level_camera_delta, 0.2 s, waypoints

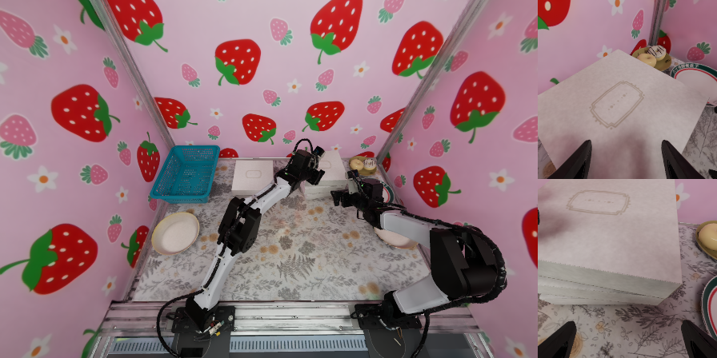R 325 689 499, -18 55 82, 98 0 21, 95. L 211 632 578, 66 44 61, 68 -1 -73, 64. Camera 798, 0 77 64, 100 0 0

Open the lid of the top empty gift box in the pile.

R500500500500500500500 L504496511502503499499
